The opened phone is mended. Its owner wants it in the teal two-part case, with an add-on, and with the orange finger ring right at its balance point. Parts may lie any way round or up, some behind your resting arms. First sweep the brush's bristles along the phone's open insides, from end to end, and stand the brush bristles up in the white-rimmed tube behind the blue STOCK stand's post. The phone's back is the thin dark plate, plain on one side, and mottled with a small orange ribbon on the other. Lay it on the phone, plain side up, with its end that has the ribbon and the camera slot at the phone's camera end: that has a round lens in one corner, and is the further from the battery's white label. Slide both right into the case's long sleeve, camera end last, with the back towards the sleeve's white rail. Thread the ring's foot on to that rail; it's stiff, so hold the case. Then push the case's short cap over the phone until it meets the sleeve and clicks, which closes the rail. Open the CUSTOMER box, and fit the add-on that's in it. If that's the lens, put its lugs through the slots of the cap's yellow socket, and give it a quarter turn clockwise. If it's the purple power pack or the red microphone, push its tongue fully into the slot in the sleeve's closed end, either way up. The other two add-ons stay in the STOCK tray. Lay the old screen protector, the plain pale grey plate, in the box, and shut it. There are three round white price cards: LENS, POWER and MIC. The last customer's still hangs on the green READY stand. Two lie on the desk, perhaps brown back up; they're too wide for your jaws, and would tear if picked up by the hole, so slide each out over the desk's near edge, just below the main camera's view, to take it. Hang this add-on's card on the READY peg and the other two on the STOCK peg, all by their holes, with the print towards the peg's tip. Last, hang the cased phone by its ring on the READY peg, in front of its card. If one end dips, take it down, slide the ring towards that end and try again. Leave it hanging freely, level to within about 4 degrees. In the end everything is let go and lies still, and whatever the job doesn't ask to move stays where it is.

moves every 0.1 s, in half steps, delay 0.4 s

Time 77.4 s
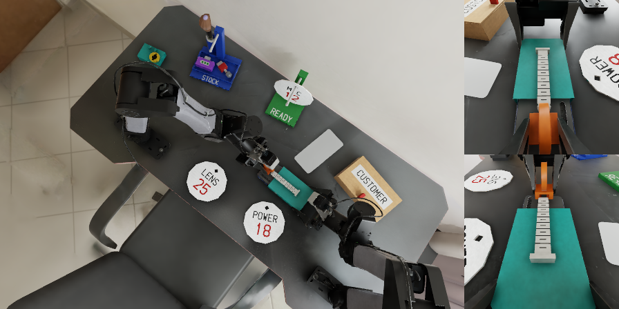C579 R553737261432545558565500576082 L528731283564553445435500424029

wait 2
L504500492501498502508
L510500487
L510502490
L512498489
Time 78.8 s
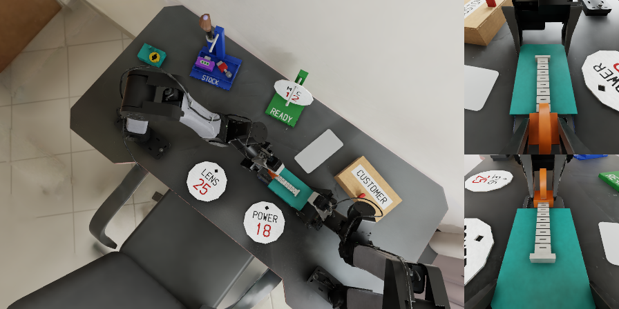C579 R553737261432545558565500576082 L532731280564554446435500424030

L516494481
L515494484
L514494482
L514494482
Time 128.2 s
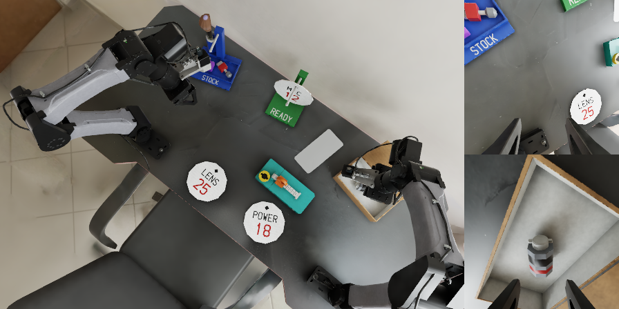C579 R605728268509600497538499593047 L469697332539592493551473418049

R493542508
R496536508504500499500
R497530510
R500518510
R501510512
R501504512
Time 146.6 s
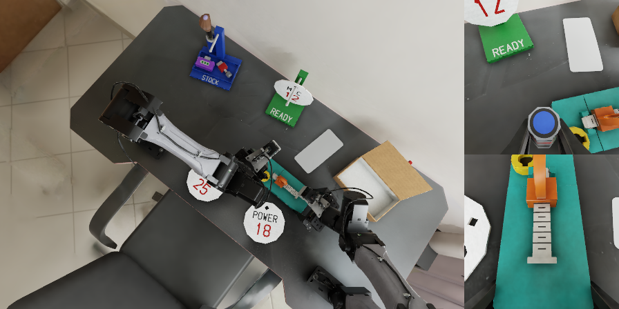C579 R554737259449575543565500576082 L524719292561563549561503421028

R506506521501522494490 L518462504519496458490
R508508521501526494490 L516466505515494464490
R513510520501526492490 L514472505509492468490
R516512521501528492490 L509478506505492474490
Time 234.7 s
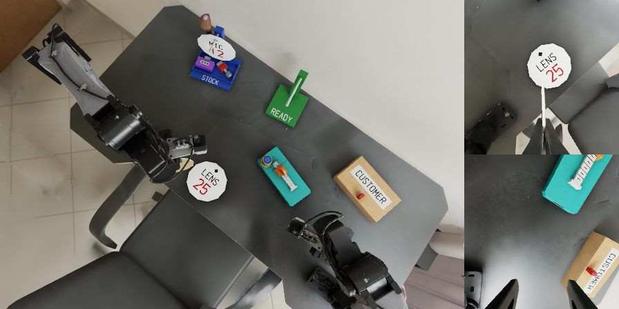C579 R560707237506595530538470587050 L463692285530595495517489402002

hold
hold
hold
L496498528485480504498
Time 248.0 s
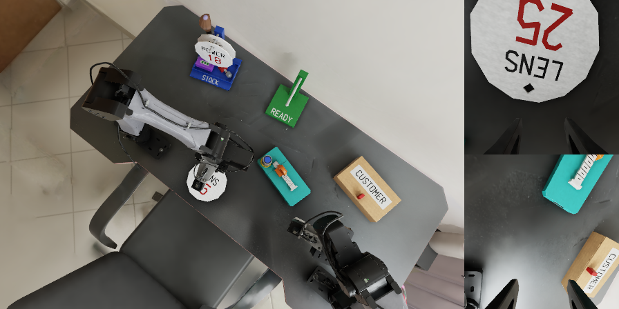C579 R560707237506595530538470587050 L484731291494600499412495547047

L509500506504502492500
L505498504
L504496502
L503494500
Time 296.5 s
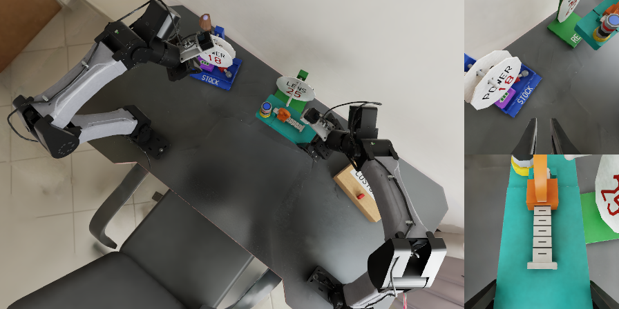C579 R554715308448578536560503580082 L476689350556581514523500403016

R500494503
R503496500
hold
hold
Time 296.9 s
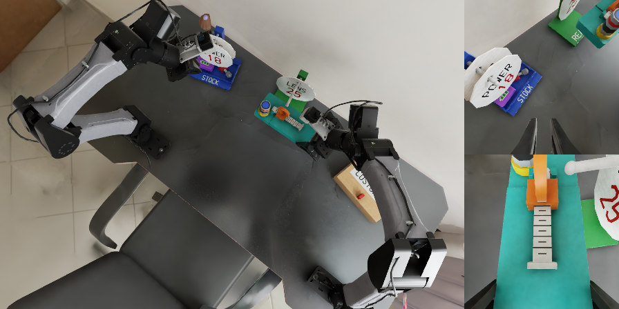C579 R553713309447576537559502581082 L475690350556582514523500403016

R504492499499498498490
R506486498498496497490
R508486504
R510496503495496496490
R509518496492500499490
R507526500493502500490
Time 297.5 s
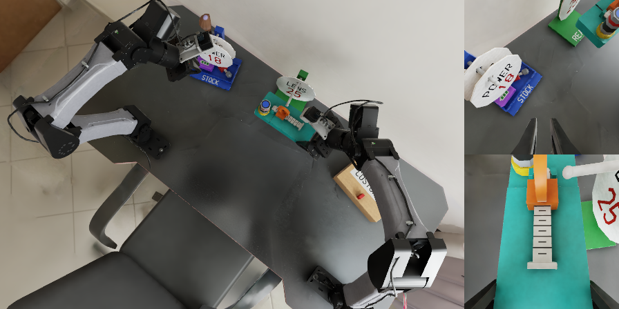C579 R553712310447576538559500581082 L475690350556582514523500403016

R509532498490504500490
R509532498490504500490
R509532498492504499490
R509532498492504499490
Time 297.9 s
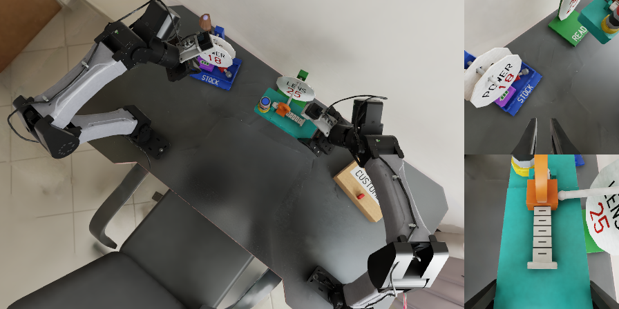C579 R553708311447575539557497582082 L475690350556582514523500403016

R509532498492504499490
R509532498492504499490
R508532497492504499490
R508528497492504499490
R508520497494502499490
R504510495
R498506494
R496506495
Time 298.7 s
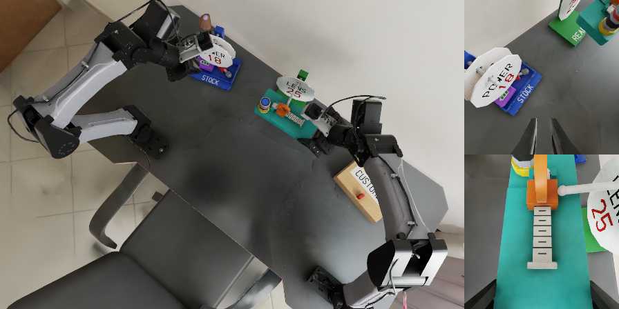C579 R554710311447576538557499582082 L475690350556582514523500403016

R496504495
R496502495
R496502495
R498502497
hold
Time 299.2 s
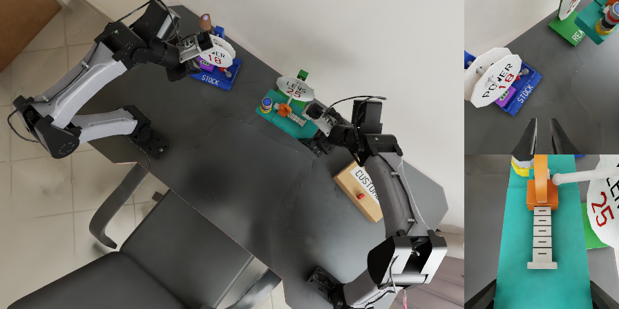C579 R554711311447576538558500581082 L475690350556582514523500403016

hold
hold
R501500502
R504500505
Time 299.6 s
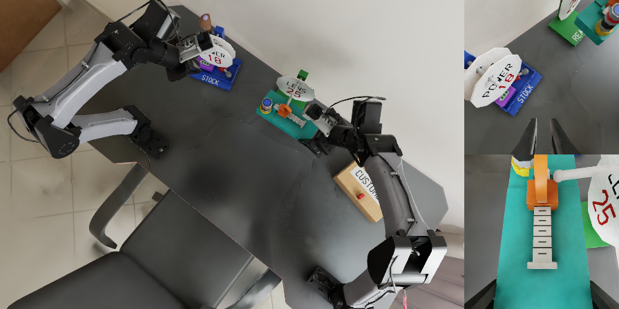C579 R554712311448576537558500581082 L475690350556582514523500403016

R506500508
R507500512
R508496517
R510488523
R508480521
R508478514
R506480508
R506484505
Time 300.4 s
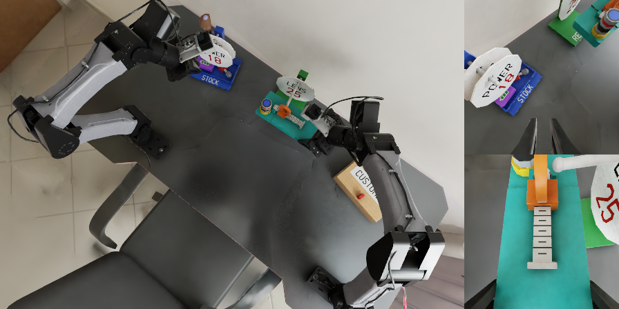C579 R555714311448577536558502581082 L475690350556582514523500403016

R506484505
R505484506
R505486506
R502490503
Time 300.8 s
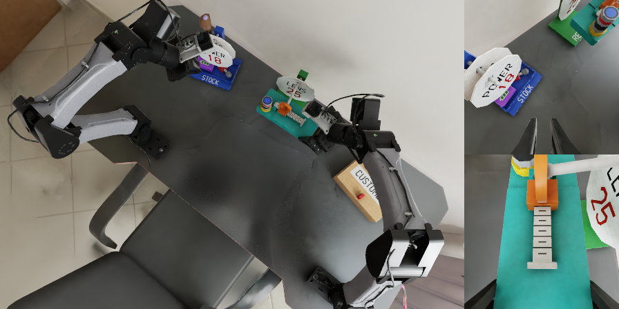C579 R555714313448577537558501581082 L475690350556582514523500403016

hold
hold
hold
hold
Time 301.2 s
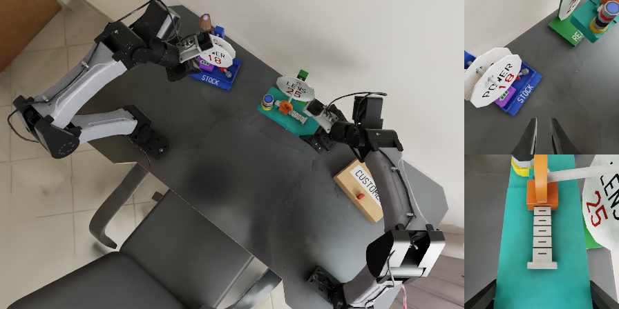C579 R556712314448577538558500581082 L475690350556582514523500403016

hold
hold
R500500507
R505500514
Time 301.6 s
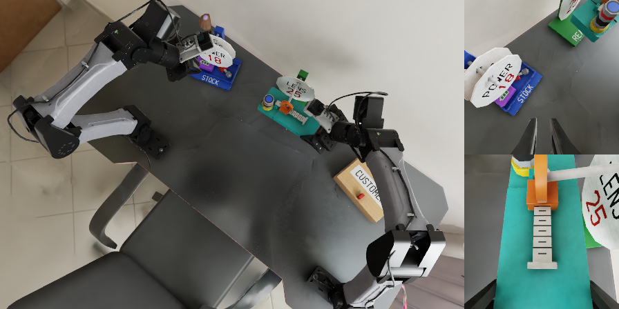C579 R556712314448577537558500581082 L475690350556582514523500403016

R506500518
R509500518
R506510511
R502518503
R499514498
R498504497
R498504497
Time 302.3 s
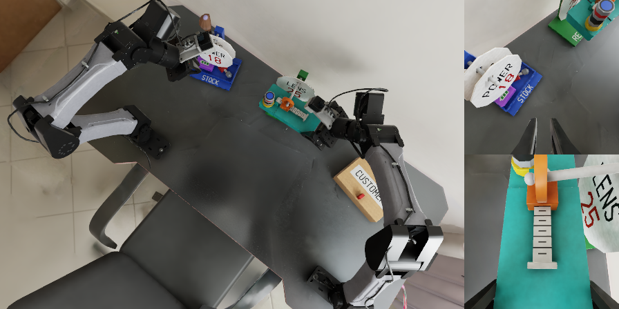C579 R557713317448577537558500581082 L475690350556582514523500403016

R498504497
R498504497
R498504497
R498504497
R498504497
R499504498
R499504498
hold
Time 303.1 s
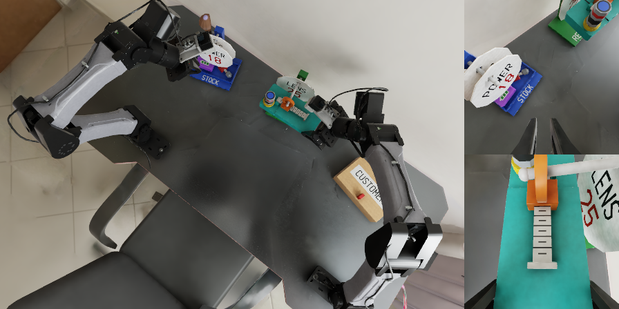C579 R557713317448577537558500581082 L475690350556582514523500403016

hold
hold
hold
hold
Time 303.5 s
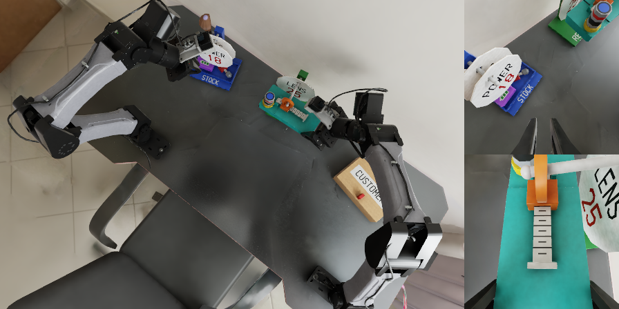C579 R557714316447577536558501582082 L475690350556582514523500403016

R500498500500502500514
R500498500500500500511
R502498499499502498509
R509510488492504493500
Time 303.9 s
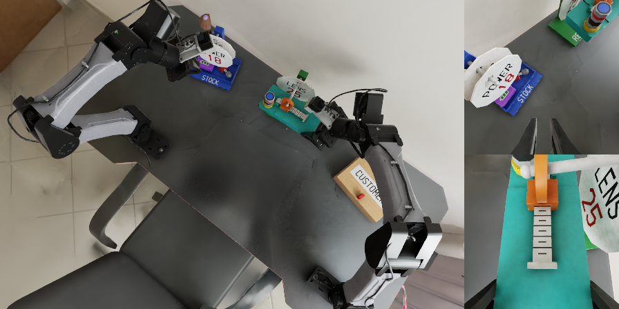C579 R557714316447577537558501582082 L475690350556582514523500403016

R512514486490504493500
R512514486490504493500
R512514486490504493500
R510512487491504492500
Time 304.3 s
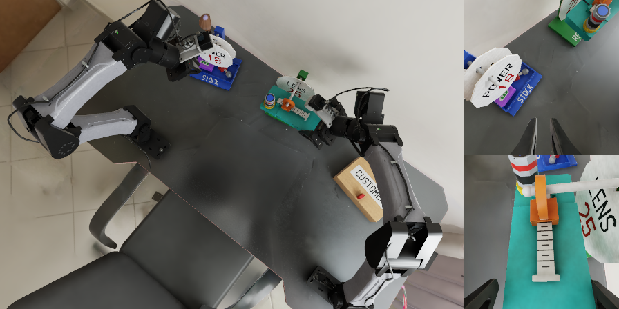C579 R556712318444573539556499583092 L475690350556582514523500403016

R507510490492504493500
R505504494495502496500
R502500496
hold
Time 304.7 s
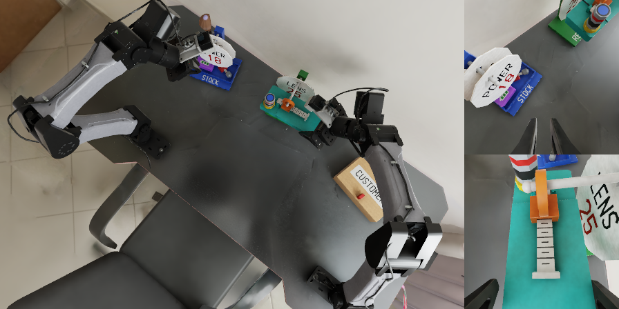C579 R556713318445574538557500582092 L475690350556582514523500403016

R500496503
R498494504
R498494504
R498494504
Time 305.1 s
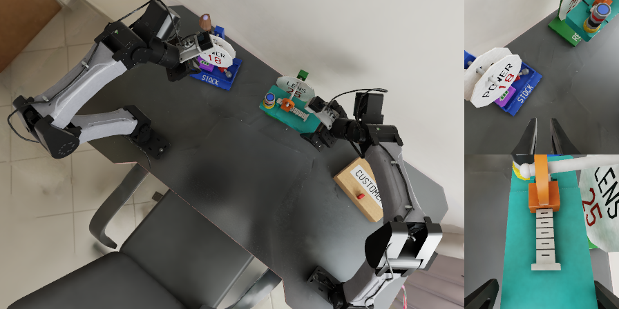C579 R557714316447577537558501582092 L475690350556582514523500403016

R500496503
R500496503
hold
hold
hold
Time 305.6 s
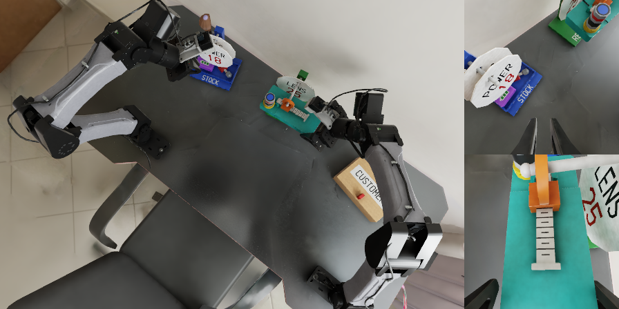C579 R557714316447577536558501582092 L475690350556582514523501403016

hold
R505482484500500503500
R511462464495498504500
R521452459
R526450458
R524460459
R520468460
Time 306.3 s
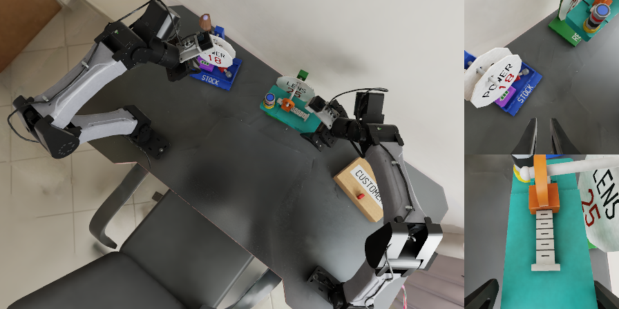C579 R557713316447577537558501581092 L475690350556582514523501403016

R512468453
R506466448
R499466436
R495474426497496502500
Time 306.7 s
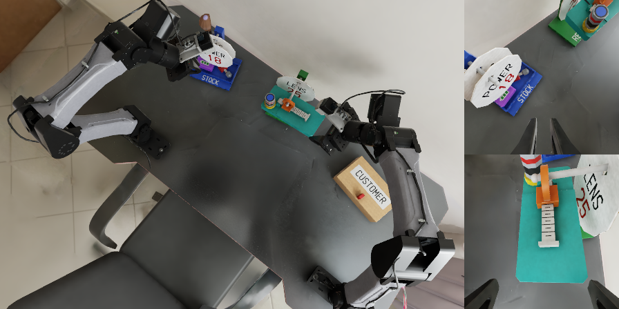C579 R563705311448577536559502581092 L475690350556582514523501403016

R491482424495498504500
R491484429497498502500
R496502458
R500518483496498501500
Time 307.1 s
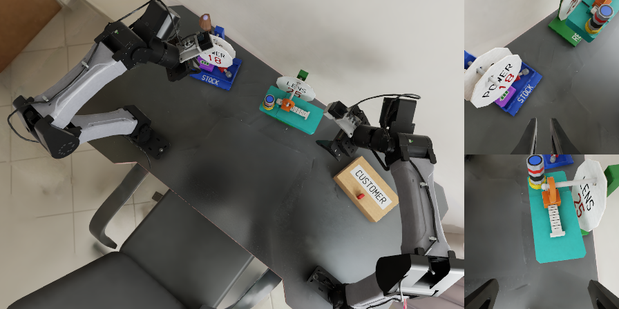C579 R564696305448576539559499581092 L475690350556582514523501403016

R502530496493498500500
R502534496493498500500
R502534496493498500500
R502534496493500500500
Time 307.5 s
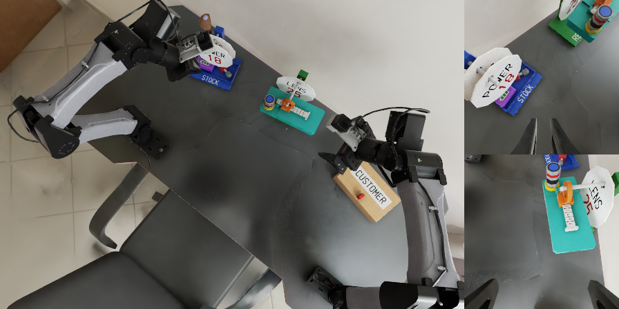C579 R563691297448575540558498581092 L475690350556582514523501403016

R502534496493500500500
R502534496493500500500
R500530497494500502500
R501522502
R501514504
R500510507
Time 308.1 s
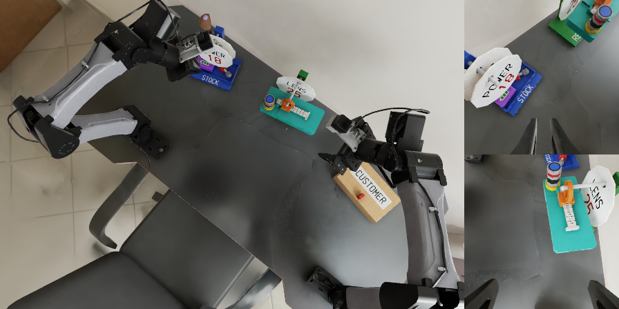C579 R563692297448576539558499581092 L475690350556582514523501403016

R499508506
R498508504
R498504501
hold
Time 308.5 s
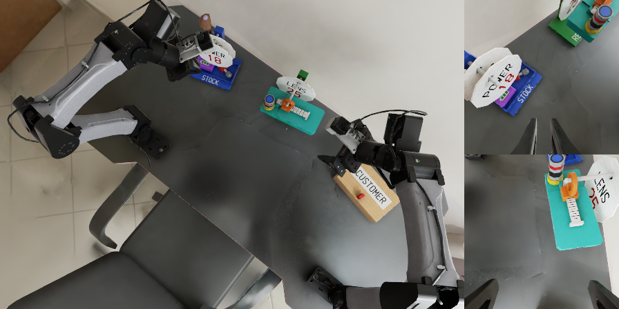C579 R563694296448576538559500581092 L475690350556582514523501403016

hold
hold
hold
hold
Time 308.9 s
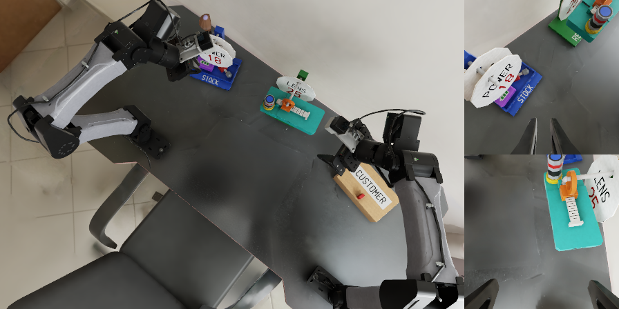C579 R564695297447576538558500581092 L475690350556582514523501403016

hold
hold
hold
hold
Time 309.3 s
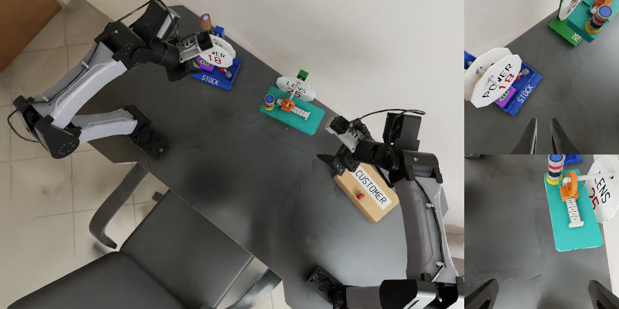C579 R563695297447576538558500581092 L475690350556582514523501403016

hold
hold
hold
hold
